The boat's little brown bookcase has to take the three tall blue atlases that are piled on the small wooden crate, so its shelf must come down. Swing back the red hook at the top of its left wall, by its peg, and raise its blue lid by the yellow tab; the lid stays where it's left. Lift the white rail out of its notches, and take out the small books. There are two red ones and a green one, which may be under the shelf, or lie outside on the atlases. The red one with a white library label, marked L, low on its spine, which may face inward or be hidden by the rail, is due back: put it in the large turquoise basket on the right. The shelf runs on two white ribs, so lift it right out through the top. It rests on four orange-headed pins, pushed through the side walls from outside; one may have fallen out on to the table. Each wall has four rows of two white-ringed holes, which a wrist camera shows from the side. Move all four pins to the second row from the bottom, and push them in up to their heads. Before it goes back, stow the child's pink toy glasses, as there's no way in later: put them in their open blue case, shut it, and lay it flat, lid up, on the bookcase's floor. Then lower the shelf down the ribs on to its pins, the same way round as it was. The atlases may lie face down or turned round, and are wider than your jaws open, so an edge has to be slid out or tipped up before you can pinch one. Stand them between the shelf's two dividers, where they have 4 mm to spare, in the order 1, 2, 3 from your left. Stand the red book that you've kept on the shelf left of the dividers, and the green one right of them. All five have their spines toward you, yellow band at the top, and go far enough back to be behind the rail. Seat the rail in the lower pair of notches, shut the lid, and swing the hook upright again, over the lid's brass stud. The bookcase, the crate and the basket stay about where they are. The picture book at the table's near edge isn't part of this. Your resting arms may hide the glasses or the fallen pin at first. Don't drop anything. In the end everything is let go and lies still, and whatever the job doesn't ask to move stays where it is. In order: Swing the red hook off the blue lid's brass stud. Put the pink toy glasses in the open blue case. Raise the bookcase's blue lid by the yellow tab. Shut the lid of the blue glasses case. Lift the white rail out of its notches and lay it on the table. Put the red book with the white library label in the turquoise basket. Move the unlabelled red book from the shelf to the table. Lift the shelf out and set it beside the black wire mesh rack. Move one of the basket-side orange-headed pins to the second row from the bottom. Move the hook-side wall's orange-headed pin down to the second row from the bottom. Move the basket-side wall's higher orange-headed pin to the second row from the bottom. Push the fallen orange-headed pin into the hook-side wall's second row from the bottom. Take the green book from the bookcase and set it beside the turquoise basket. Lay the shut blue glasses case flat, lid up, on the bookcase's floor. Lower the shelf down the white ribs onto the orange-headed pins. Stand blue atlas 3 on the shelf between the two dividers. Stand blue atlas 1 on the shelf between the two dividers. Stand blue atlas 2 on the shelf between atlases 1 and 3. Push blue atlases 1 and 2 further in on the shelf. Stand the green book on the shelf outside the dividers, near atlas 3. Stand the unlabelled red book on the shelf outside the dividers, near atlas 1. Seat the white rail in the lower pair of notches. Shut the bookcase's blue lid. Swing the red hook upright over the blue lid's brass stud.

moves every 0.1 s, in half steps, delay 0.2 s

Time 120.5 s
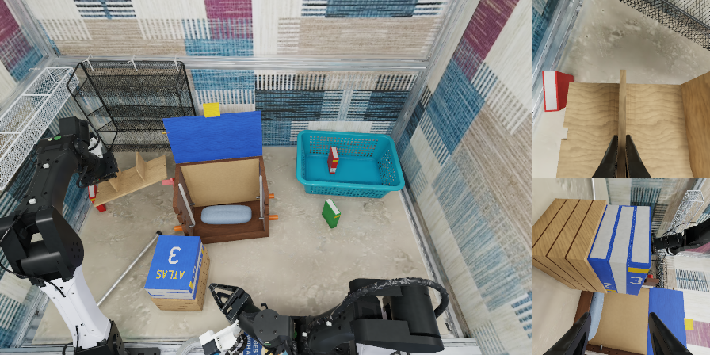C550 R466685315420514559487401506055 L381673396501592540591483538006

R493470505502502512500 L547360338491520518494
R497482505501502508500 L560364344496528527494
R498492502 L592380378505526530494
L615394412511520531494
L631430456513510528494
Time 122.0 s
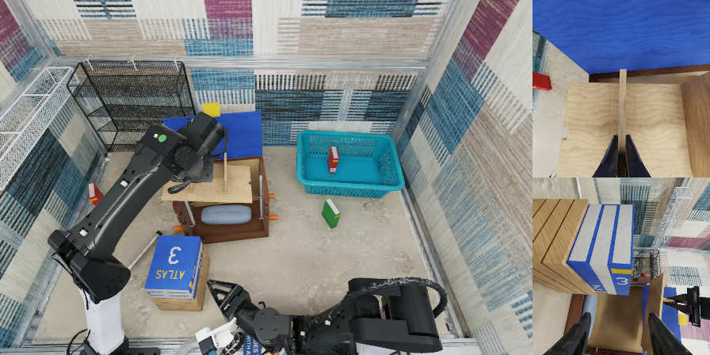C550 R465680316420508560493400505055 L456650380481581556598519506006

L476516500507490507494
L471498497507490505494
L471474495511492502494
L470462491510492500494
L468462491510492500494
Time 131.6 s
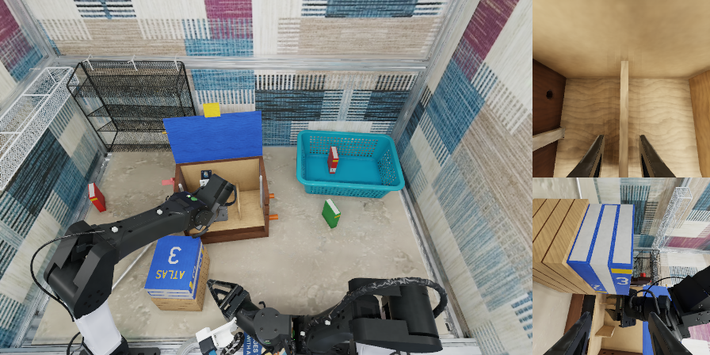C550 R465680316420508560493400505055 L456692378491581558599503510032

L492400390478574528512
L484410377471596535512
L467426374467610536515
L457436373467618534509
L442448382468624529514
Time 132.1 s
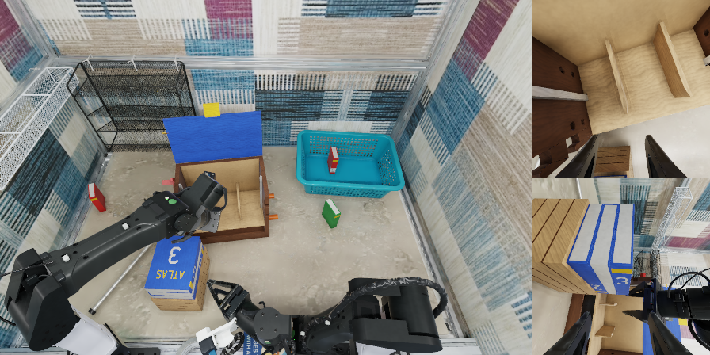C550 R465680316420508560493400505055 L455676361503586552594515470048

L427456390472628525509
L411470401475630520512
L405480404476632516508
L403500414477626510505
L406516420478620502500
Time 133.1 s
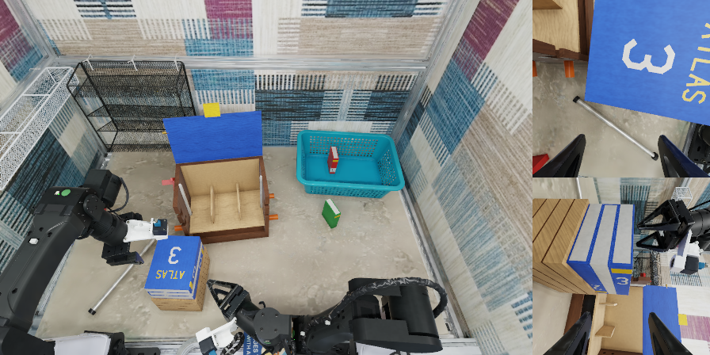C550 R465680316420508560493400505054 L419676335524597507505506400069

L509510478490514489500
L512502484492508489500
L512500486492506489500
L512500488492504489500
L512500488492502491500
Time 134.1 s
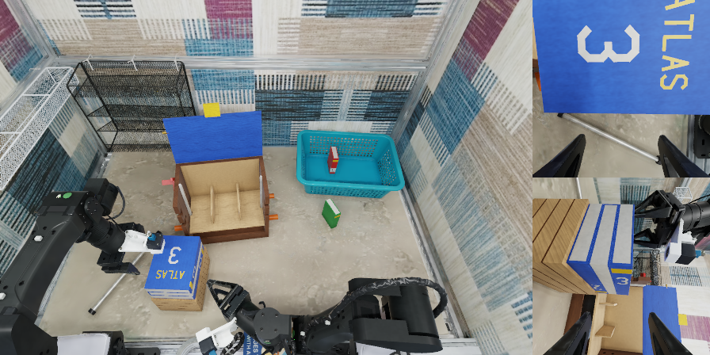C550 R465680316420508560493400505054 L419679332530595500495502400069

hold
hold
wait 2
L516502499502496500500
L532506499504492499500
L544502499504492499500
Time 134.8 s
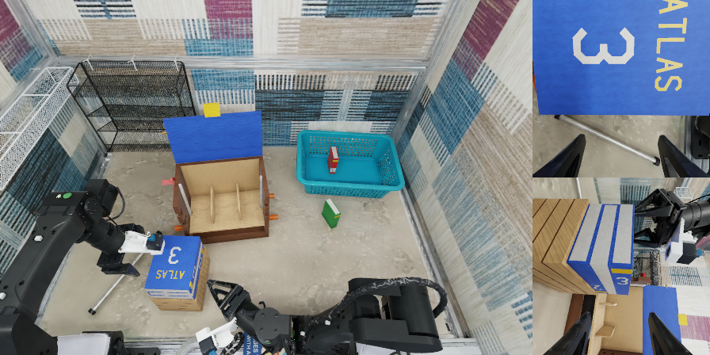C550 R465680316420508560493400505054 L420680331530595499495500400069

L549496504508492501500
L547492513508492501500
L545496513506492499500
L539498514504494501500
L535500515504496501500
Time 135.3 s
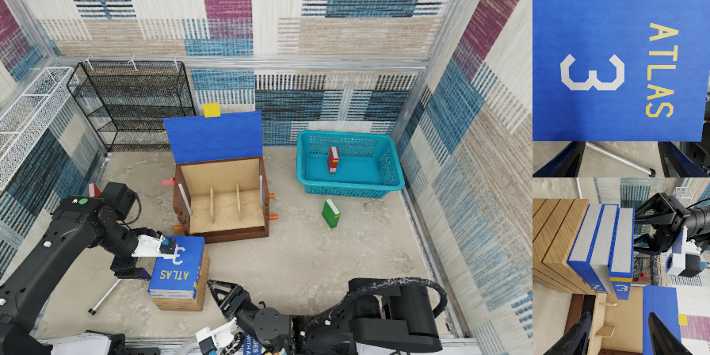C550 R465681316420508560493400505054 L429680329530595497495499400069

L523500515
L511500516506496501500
L505498517506496501500
L503498518506498501500
L503498516506498501500
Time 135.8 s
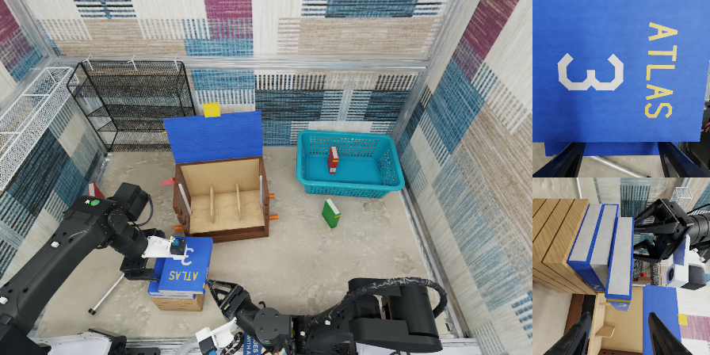C550 R465681316420508560493400505054 L433681328530595496496498400069

L503498516506498501500
L503496516506498501500
L502496512
L501496508
L501496506
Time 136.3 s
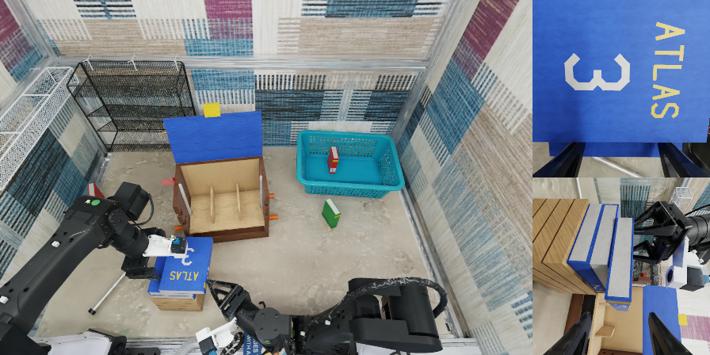C550 R465681316420508560493400505054 L433681330530595498497499400069

L499496504
L501496504
hold
hold
hold
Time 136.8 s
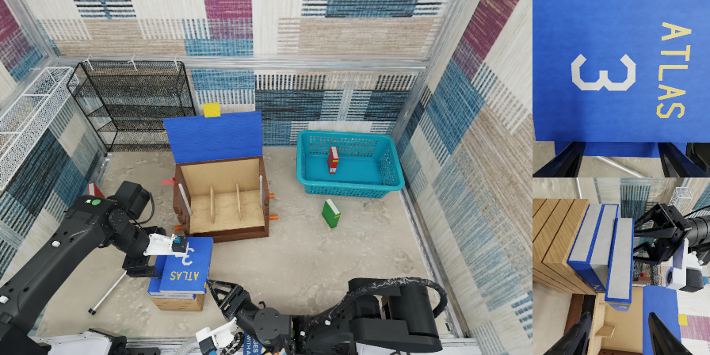C550 R465681316420508560493400505054 L433680331530595500497500400069

hold
R478500512500494502500 L473504496500506500500
R457500523500488502500 L448506492500510500500
R447498535500492502500 L428514495500508500500
R445486533501496506500 L424520492498508500500
R460482517503496506500 L445528487496508499500
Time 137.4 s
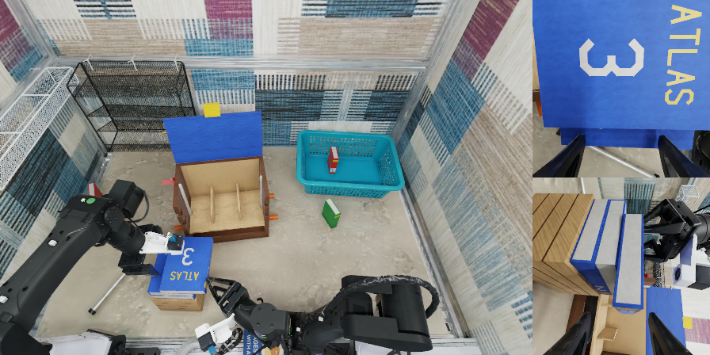C550 R462683321420511560491401506054 L427681333529596502498503400069

R477486506503496506500 L465534481494506499500
R489486498503498504460 L485528480491506497500
R492486499503498504460 L493520485493506497500
R492488499503500504464 L498512488495504497500
R496508499499498496476 L500510488
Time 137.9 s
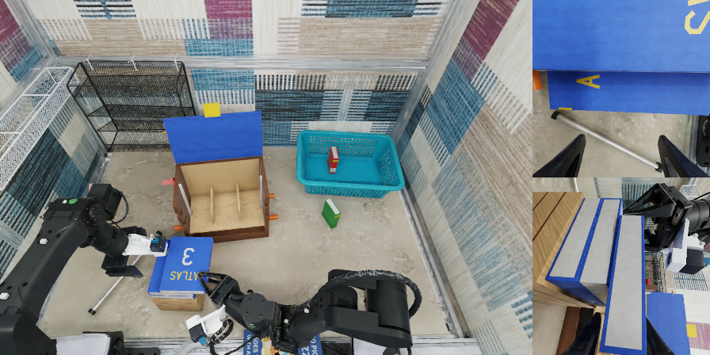C550 R457680323419506559496400505025 L419684333529596502497503400069

R496504499499500496476 L500510488
R496504499499500496476 L500510488
R520504501496502490490 L502508489
R547504502493504485490 L503504491
R591500514480520489490 L503502495
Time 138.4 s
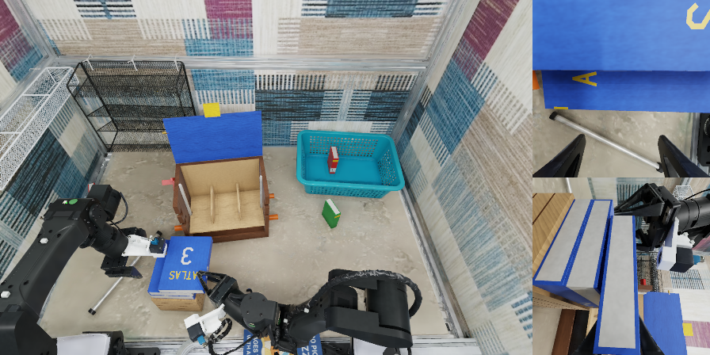C550 R457680323419507559495400504025 L419685332529596500496501400069

R628500526467534497490 L503500495
R616488538443554521490
R595478545424566543490
R560482543414570557490
R539480538411570565490
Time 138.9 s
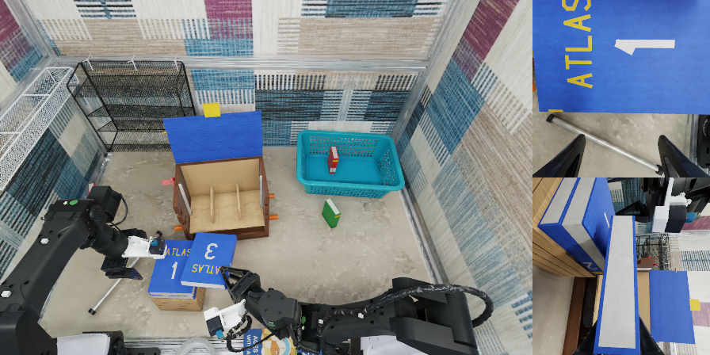C550 R475676327433520571504405531025 L419685331530595500496501400069

R528492536414574569490
R528504536418578568490
R526508534422582567490
R526508534428586568490
R526498534436590569490
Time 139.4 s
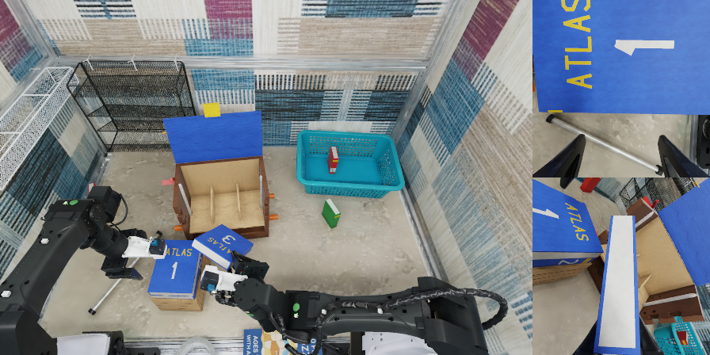C550 R475674332454540580554441560025 L419685331530595499496501400069

R526490538442596568490
R523486541452594565490
R519484542459590559490
R516488546473574545490
R508490551481558535490
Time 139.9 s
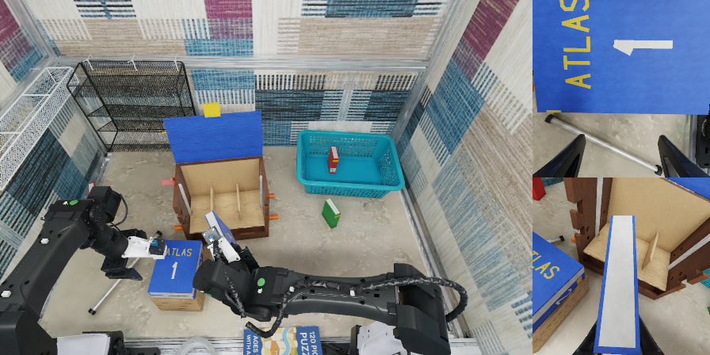C550 R472672338475555579591486539025 L419685331530595499496500400069

R510494551493538519490
R508494549500522510490
R509490531503510506490
R505486517505506503490
R499482508507504505490
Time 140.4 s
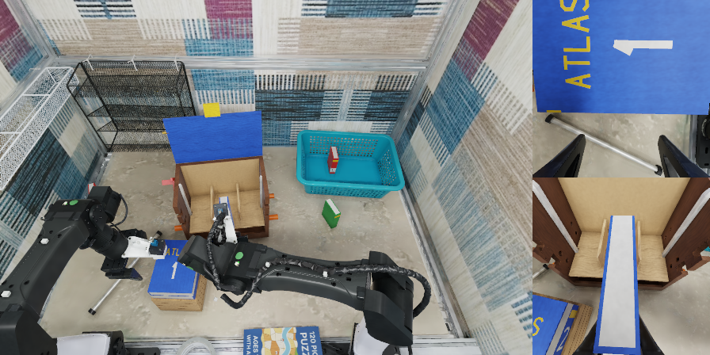C550 R472673347487560579599499516025 L419685331530595499496501400069

R499482506507504505490
R499482508507504505490
R499482508507504505490
R499482506507502505490
R499482506507502503490
R501484506505502503490
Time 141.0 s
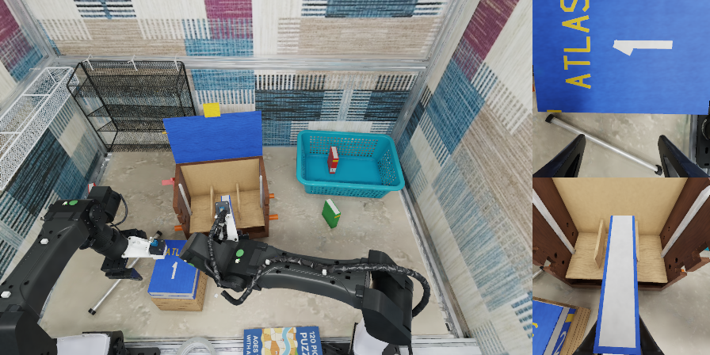C550 R472672347487560579599500516025 L419685331530595499496501400069

R503486506
R505490503
R505492503
R504494501
R504494501
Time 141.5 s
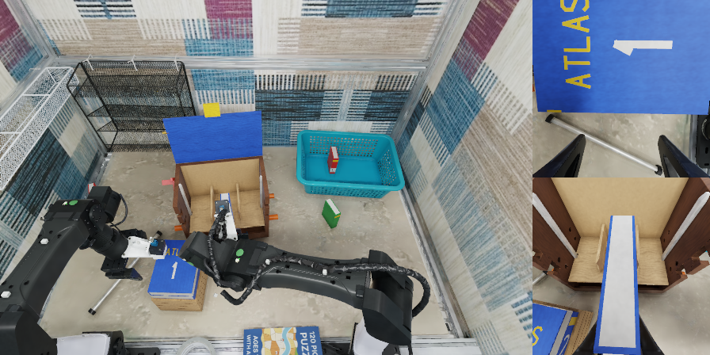C550 R471671348487559580599501515025 L419685331530595499496501400069

R502496500
R502496500
R502496500
R502496500
R502496500
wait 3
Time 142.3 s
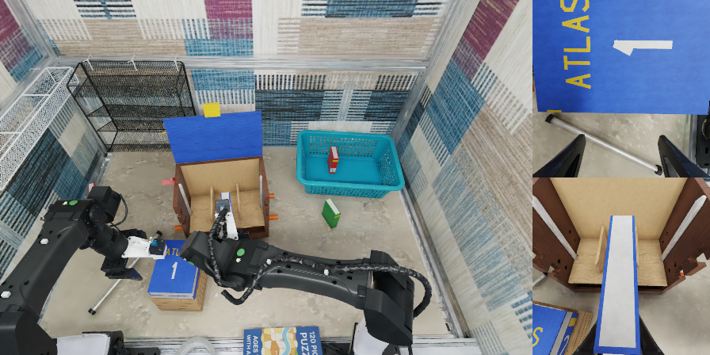C550 R472670348487558580599502515025 L419685331530595499496501400069

hold
R497506519500498498490
R494510537502494498490
R495524556500494498490
R492542560498492498490
R482542562496490499490
R472538565496490499490
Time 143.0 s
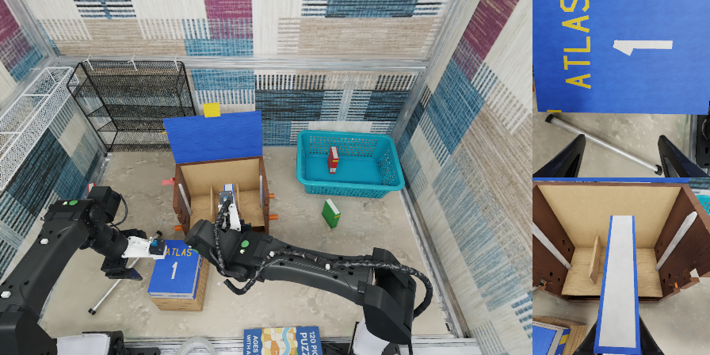C550 R474668357488556582599502513025 L419685331530595499496501400069

R473534569493490497490
R476526575495492497490
R483520568496494499490
R488522561496494499490
R499526541496496499490
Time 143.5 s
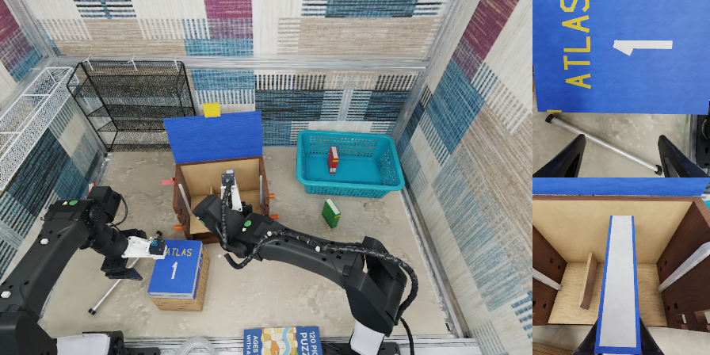C550 R473670371487556582599502514024 L419685331530595499496501400069

R507530529
R507530517497498494490
R506532511497500494490
R503534506497500492490
R499536506497500492490
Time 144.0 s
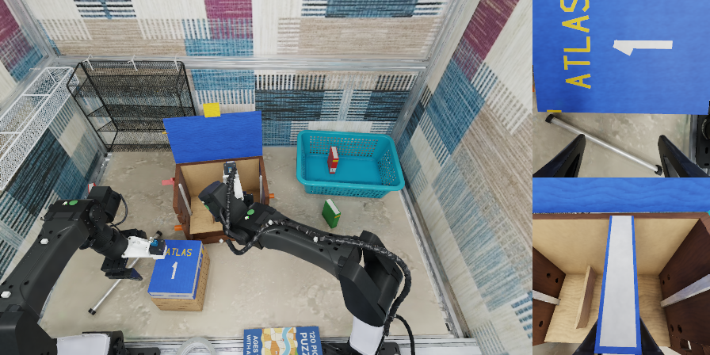C550 R473670375485556581599504516024 L419685331530595499496501400069

R499536506497500492490
R499536506497500492490
R499536506497500492490
R499536506497500492490
R501532504497500494490
R502524502
R504514499
R504510497
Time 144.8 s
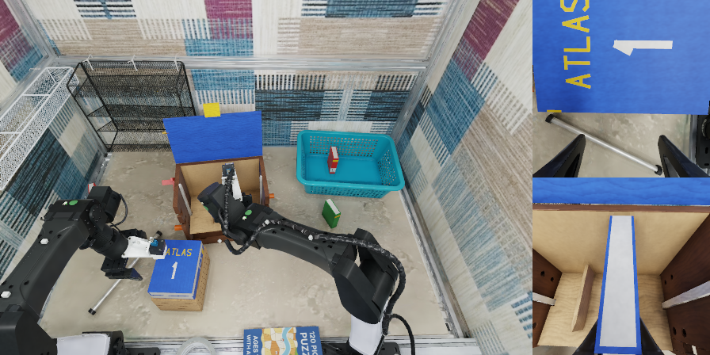C550 R472673376486557581599502516024 L419685331530595499496501400069

R504508497
R504508497
R504506497
R504506497
R504506497
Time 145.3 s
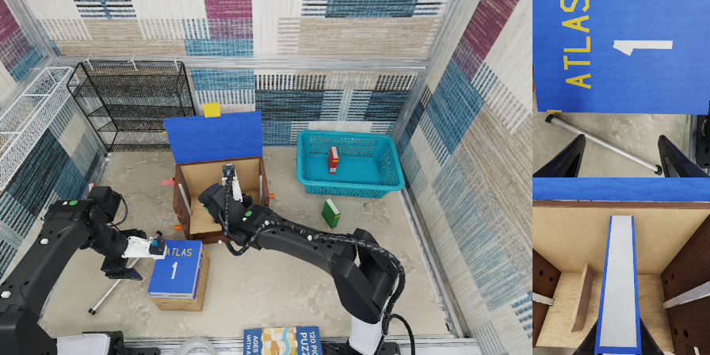C550 R472674376486557581599502516024 L419685331530595499496501400069

R504506497
R504504497
R504504497
R502504498
R504504499
R502504498
R502504498
R502504500
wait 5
R502500500500500498515 L516504501502498500500
R502500500500500498515 L537506502504494499500
R502500500500500498514 L547506502
R490494500 L548500506504494499500
R489490471501498506500 L542500511504494499500
R493486446502498510500 L543500513502494500500
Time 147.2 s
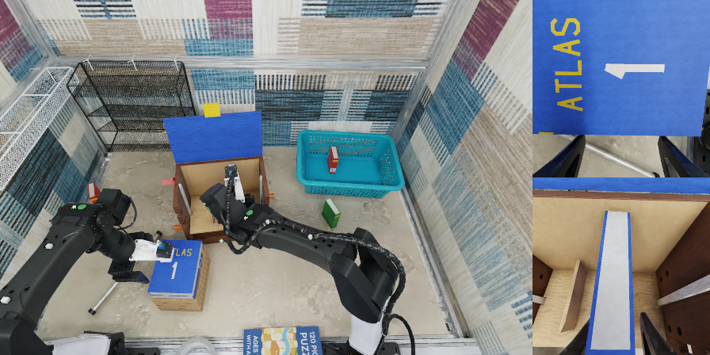C550 R474675377489558580599500514038 L425686329530595499496500400069

R487482423498494527500 L540502512502498500500
R472470405496486547500 L536504512
R461454407493476582505 L523504515
R447448413488468611505 L513504516
R445450412482462625507 L507504515
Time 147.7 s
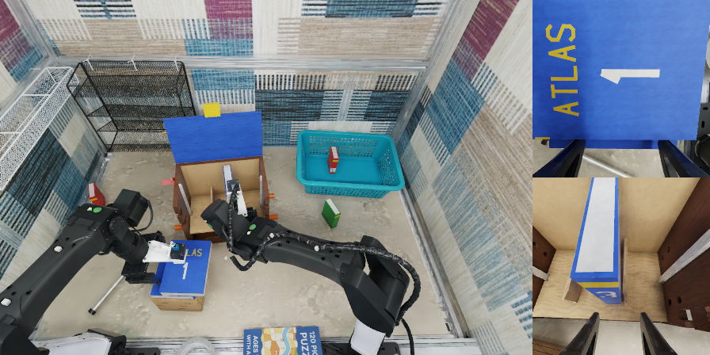C550 R476679362477561576597513519042 L432686328530595499496500400069

R439446411477456631505 L507504515
R440438406473452632507 L506504513
R444428402473450632505 L504502513
R446426395468446627500 L504500510
R452428390463444623500 L501498506
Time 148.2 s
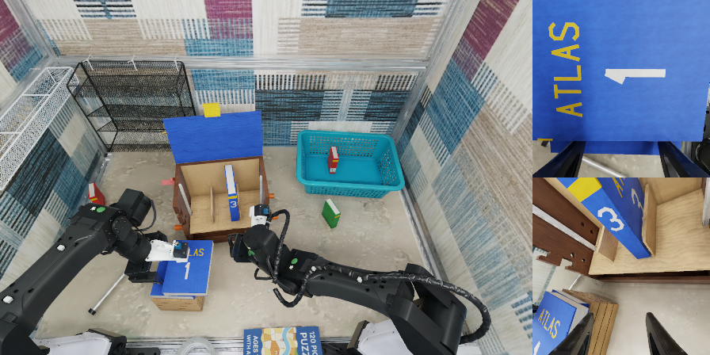C550 R476684346436549559572566523051 L433687330530595499498500400069

R459424399462444614500 L501498504
R464422405460444604500
R463432423465452585500
R463442437469458570500
R451440457486468551500
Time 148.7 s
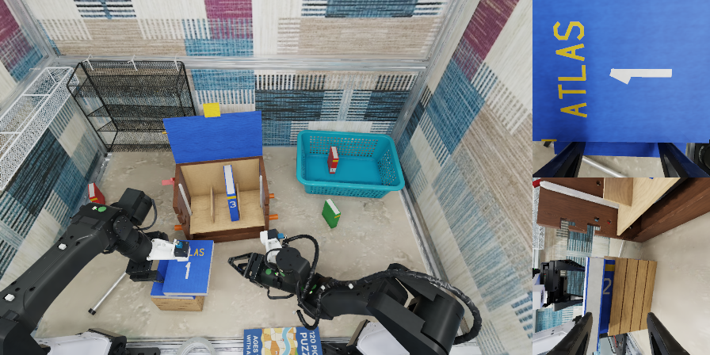C550 R474690332409525533527596502052 L433687330530595500498500400069

R443440475500476536500
R452430481511482531500
R463428486515486528500
R479438481514488524500
R483446481511488520500
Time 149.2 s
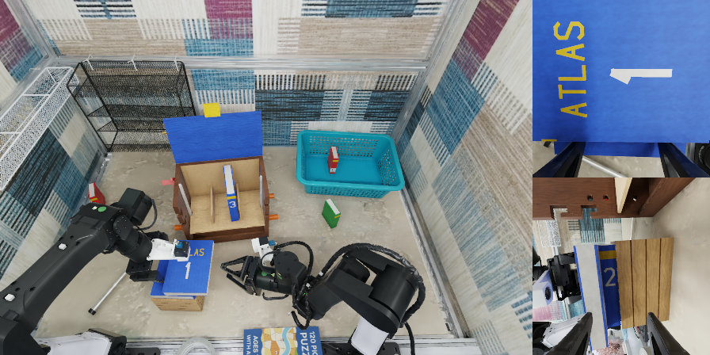C550 R468690330404515524514599493052 L433687330530595500498500400069

R483450481511488518500
R485452480511488516500
R485456484511490516500
R490462489508492513500
R495470495508496511500
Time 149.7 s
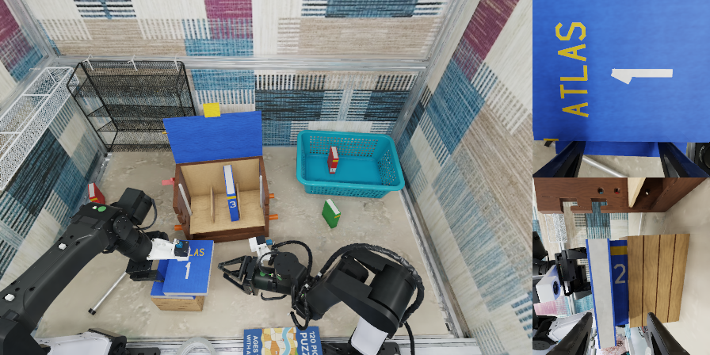C550 R467686328403510521509599496052 L433687330530595500498501400069

R498484498503498506500
R500490500
hold
hold
hold
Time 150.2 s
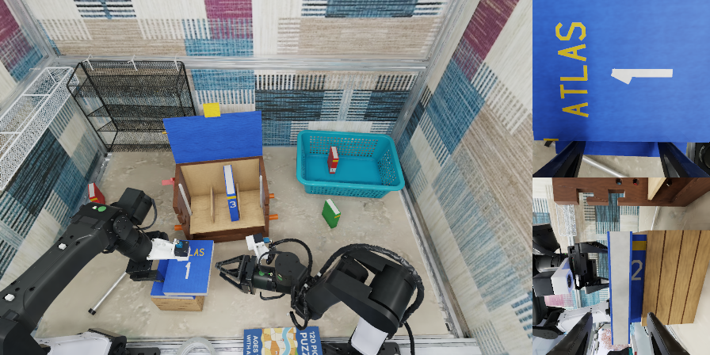C550 R466683327402506520506600498052 L433687330530595500498501400069

R481502507 L479480493498500498500
R460504513500498498500 L455462487495500497500
R440510516 L477428471493486481500
R436528517497500492500 L514406449491476467500
R447538511494500491500 L571386426488472451492
R457538511494502489500 L604372414487468443492
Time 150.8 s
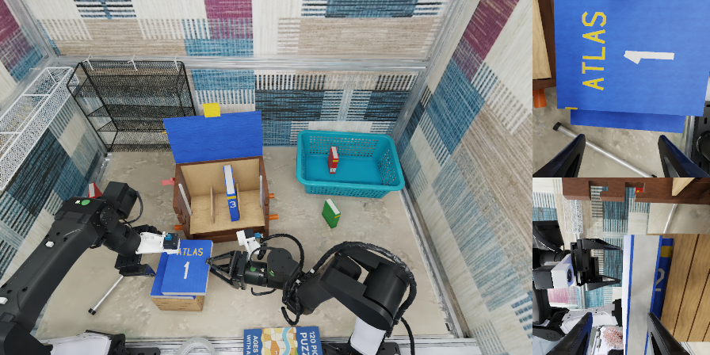C550 R456679329401501516501600501052 L430676330537593504506502400068

R477536510494504489500 L620368414483470436490
R489534508494504489500 L620368418481470434494
R499538506494504489500 L613366423479476433500
R501538506494504489500 L610360429479480431500
R501538506494504489500 L596372442482488436500
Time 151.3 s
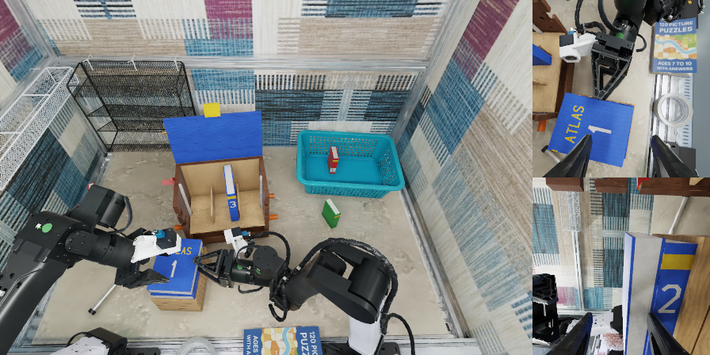C550 R452679329401501515501600501052 L450651313566575507515495401057

R501536506494504489500 L585386450483494444500
R501536506494504489500 L565418465487498460500
R501534506494504489500 L550442474491502471500
R501534504494504489460 L531460491496500478500
R503534504494504489460 L518470501501498484500
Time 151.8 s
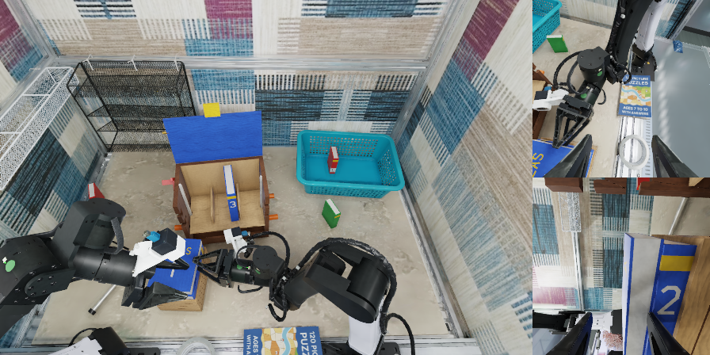C550 R452679329401500516501600501052 L462638303581559500512483402056

R502522500497502494467 L511474506504498487500
R504510497499500496487 L511478504504500489500
R503512495 L509480503504500489500
R503492495 L509478503506500489500
R501484496505498505500 L509482503504500489500
